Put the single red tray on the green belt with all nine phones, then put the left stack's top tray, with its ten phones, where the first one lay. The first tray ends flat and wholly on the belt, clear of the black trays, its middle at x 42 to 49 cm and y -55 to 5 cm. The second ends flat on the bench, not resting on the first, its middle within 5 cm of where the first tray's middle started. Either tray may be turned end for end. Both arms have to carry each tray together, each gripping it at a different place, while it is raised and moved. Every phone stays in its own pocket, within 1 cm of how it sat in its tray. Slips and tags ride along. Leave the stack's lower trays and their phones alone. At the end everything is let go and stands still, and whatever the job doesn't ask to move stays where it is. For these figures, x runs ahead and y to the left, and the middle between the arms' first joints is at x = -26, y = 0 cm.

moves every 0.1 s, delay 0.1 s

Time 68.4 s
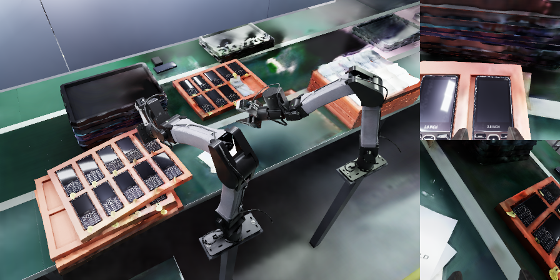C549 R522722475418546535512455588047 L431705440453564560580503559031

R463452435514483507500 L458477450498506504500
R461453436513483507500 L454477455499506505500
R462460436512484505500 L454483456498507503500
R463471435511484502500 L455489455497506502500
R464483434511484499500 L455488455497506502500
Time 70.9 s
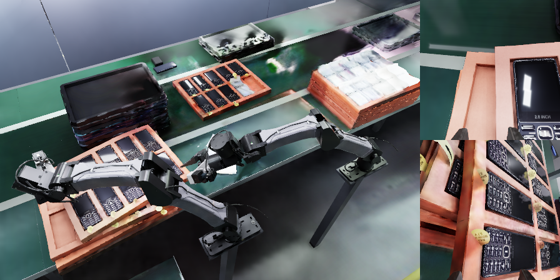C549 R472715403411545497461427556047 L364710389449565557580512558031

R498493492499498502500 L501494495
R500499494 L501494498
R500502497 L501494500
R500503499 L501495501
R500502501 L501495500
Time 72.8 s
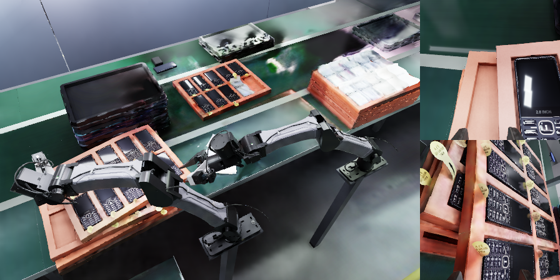C549 R471713400410543494461427556047 L365709387449564558581513558031

hold
L500502500
L500502500
hold
L500502500
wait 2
R502510499500498502500 L497510506498500504500
R504520498500497504500 L495518511496500508500
R504522498500497503500 L489522517494499511500
R501500496499497506500 L480515521493499514500
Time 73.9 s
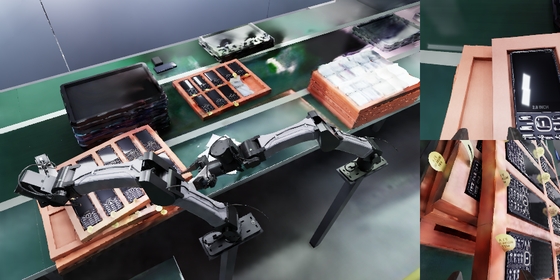C549 R474728401412548495457427553047 L367716388450565557581512557031

R496476495497497510500 L475503520493499515500
R499486495498497506500 L475501514494498514500
R499488496498498505500 L479508508495497511500
R499487495498498505500 L481514504495497509500
R499491496498498504500 L485520503496497506500
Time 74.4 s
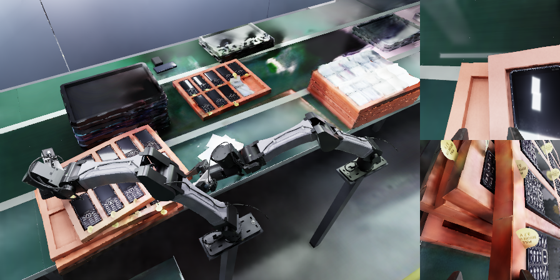C549 R472727400410543494461425554047 L362715395442561554579526555031

R500495496498498503500 L488522503496498504500
R500497497498498503500 L489524502497498503500
R500500497498498502500 L490526502497498502500
R500502497499498502500 L491528502498498501500
R500502496499497501500 L492528502498498501500
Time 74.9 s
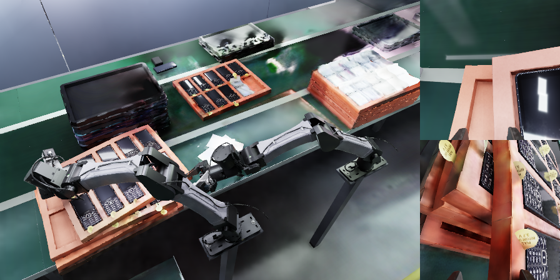C549 R472727400409541494462425554047 L361716395440560554578528556031

R500502496499497501500 L492527502498498501500
R500502496 L492525502
R501502495 L492522502498498501500
R501503495 L492522502
R501503495 L493522502
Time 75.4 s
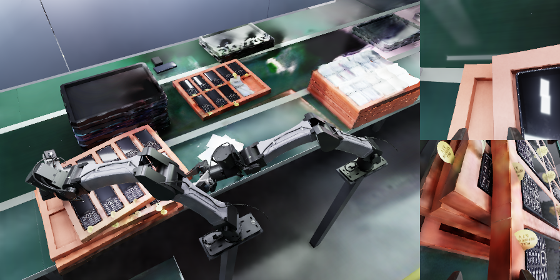C549 R472727400409540494463425554047 L360717395439559553578530556031

R501502496 L494521502
R501501497 L496519500
R501501498 L497512499
R502504499 L499510499
R502504499 L501511499499500497500
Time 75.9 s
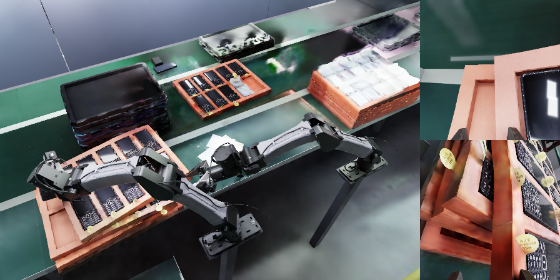C549 R472727399408539492463424554047 L358720396437558552576532556031

R502504499 L502511499500500496500
R502504500 L502510500500500496500
R502504500 L502510499500500497500
R502504500 L502509499500500497500
R502504499 L502509500500500497500
R502504499 L502509500499500497500
R502504500 L502509499499500497500
R502504500 L502509500500500497500
R502504500 L502509500500500497500
R502504499 L502509499500500497500
R502504500 L502509500500500497500
R501503500 L502509500499500497500
R501504500 L502509499499500497500
R499503505 L505507503499500497500
R496503509500501498500 L509506506499499497500
R494503510 L512507508499499497500
R492502511 L515507510499499497500
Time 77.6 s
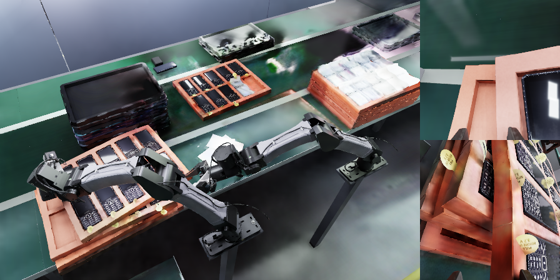C549 R472727399408539491462425554047 L358720396437558552576532556031

R490504514 L518506513499500496500
R488505517 L521507514499500495500
R486505519500503501500 L523507516499501494500
R485505520501504503500 L525508518499502493500
R485505520501504503500 L525507519500503492500
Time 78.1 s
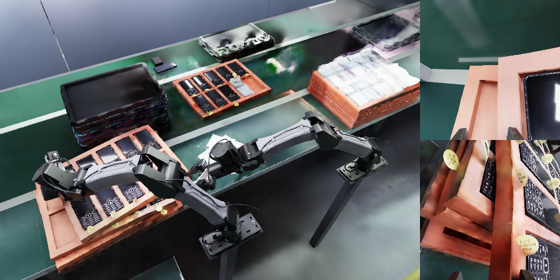C549 R471726400410542487458427554047 L359720396432555549572537558031

R486506520501505503500 L526508519500503491500
R487506519501505503500 L526510519503504489500
R488506517502505503500 L526511519505505486500
R489506515502505503500 L526513519507506483500
R490506514502506503500 L526514519509506480500
